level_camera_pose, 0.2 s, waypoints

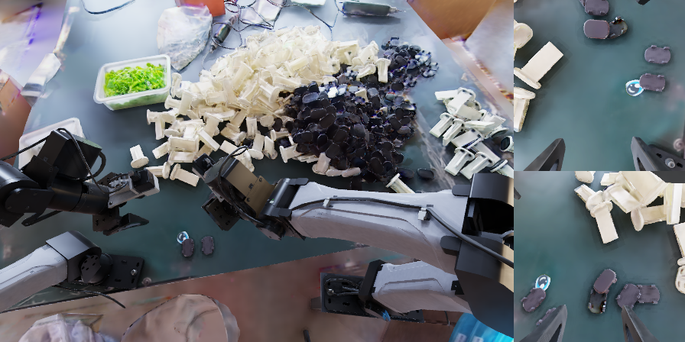R -110 539 226, -56 73 39, 64 9 76, 56. L -279 526 202, 42 89 17, 31 3 -95, 63. Camera 632, -3 87 48, 100 4 0
R472635306444573539564509576056 L430632301542589517531503405063

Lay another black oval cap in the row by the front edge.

R470637307454577544575507565057 L430632300543589516530502405063
